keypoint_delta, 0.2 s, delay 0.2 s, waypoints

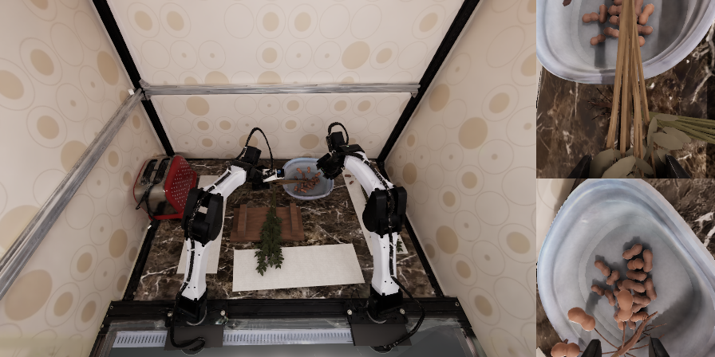R 250 754 668, -14 89 43, 60 43 -68, 34. L 3 779 625, 49 79 37, 8 38 -92, 50. Camera 896, 0 77 64, 100 0 0

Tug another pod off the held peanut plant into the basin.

R492528516496498501502502496 L500500500497486534503514465
